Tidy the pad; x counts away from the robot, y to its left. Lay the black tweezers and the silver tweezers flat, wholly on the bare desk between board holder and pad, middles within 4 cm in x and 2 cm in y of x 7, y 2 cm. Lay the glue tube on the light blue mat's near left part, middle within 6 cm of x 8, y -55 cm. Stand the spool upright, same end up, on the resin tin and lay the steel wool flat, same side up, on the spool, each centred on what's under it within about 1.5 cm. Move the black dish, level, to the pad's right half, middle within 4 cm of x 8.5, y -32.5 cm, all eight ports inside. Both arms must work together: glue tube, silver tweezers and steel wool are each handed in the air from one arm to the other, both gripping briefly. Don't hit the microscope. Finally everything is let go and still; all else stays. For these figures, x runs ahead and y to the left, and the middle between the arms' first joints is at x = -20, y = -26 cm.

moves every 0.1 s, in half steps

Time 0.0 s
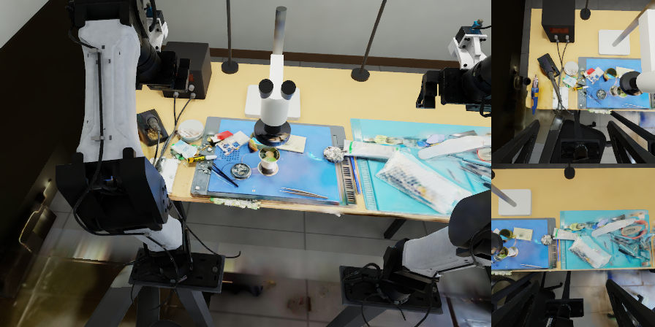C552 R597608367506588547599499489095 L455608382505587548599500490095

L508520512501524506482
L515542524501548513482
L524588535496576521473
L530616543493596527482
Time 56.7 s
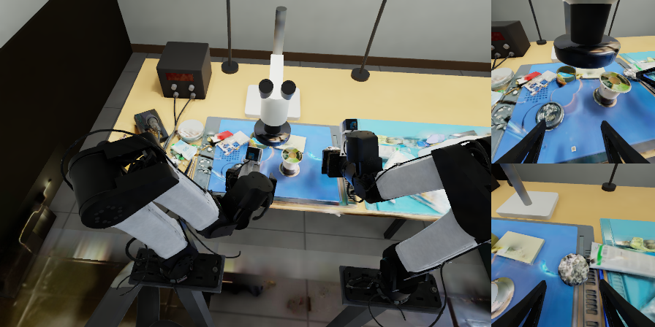C552 R563672388500557582600499501075 L507669371525537589596501472077

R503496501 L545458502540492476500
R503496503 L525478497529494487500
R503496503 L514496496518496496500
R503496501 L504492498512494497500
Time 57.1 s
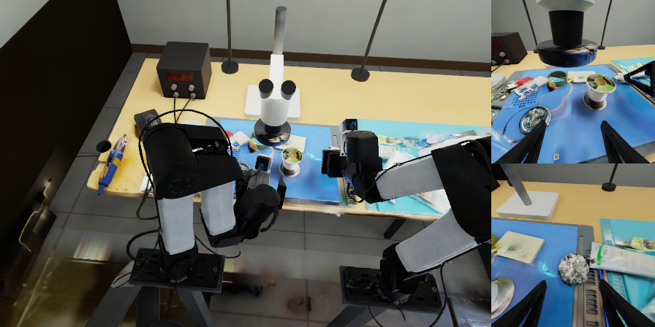C552 R563672388500557582600499501075 L512670370528527592596502471077

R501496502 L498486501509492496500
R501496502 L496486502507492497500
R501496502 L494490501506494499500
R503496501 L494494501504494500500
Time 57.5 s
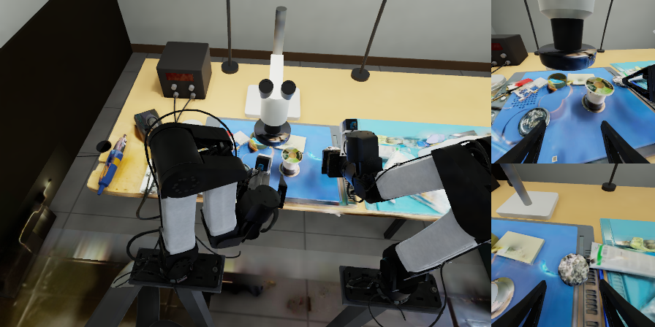C552 R563672388500557582600499501075 L512669370528525593596500472077

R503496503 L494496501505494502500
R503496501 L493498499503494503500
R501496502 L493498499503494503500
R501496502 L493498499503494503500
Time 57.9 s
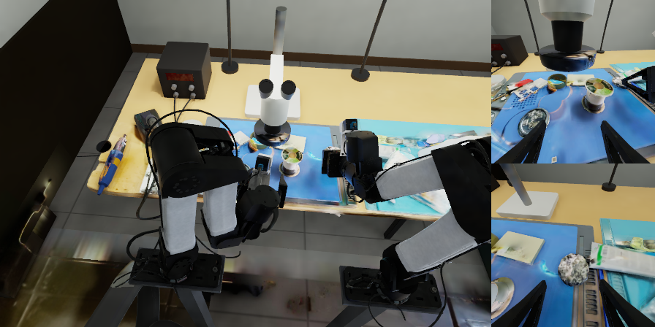C552 R563672388500557582600499501075 L512668370527524593596500472077

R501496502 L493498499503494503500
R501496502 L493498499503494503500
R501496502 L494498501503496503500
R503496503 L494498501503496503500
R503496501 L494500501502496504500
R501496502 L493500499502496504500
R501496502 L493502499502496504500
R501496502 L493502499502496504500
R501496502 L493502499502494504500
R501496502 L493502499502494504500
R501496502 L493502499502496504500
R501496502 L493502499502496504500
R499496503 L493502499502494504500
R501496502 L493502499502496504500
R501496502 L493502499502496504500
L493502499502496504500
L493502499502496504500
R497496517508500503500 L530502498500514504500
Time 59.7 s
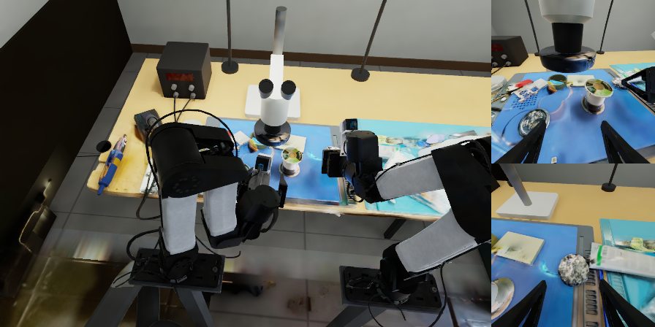C552 R563672389500557582600499501075 L512668370528524593596500472077

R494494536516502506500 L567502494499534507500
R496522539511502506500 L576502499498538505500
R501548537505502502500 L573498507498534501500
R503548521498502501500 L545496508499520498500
